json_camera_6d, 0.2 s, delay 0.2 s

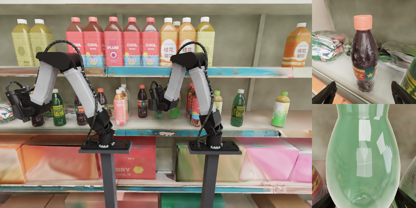R 21 0 1063, 5 -7 100, 100 0 -5, 86. L -641 20 875, -45 -10 89, 89 -10 44, 86. Camera 391, 0 -96 -28
{"right": {"position": [0.021, 0.000, 1.063], "rotation": [-0.007, -0.997, -0.074, 0.999, -0.004, -0.049], "gripper": 0.086}, "left": {"position": [-0.641, 0.020, 0.875], "rotation": [-0.044, -0.990, -0.133, 0.890, -0.099, 0.445], "gripper": 0.086}}

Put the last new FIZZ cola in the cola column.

{"right": {"position": [0.089, 0.044, 0.954], "rotation": [-0.035, -0.979, 0.203, 0.996, -0.051, -0.072], "gripper": 0.086}, "left": {"position": [-0.672, 0.025, 0.931], "rotation": [-0.081, -0.989, -0.121, 0.897, -0.125, 0.423], "gripper": 0.086}}
